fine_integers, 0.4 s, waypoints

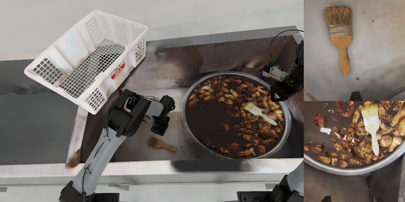R 375 -424 10, 1 5 -100, 45 -89 -4, 47. L 351 57 -247, -4 0 -100, 89 -45 -4, 0. Camera 1 -2 693, 49 10 -86, 0 -99 -12
37528,-42437,1011,-30114,-7143,-348,4672,35141,5732,-24686,-26530,-16440,629,0

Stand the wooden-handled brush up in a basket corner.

37753,-42435,1222,-30157,-7181,-626,4589,32726,6579,-25873,-26572,-17050,1388,4646
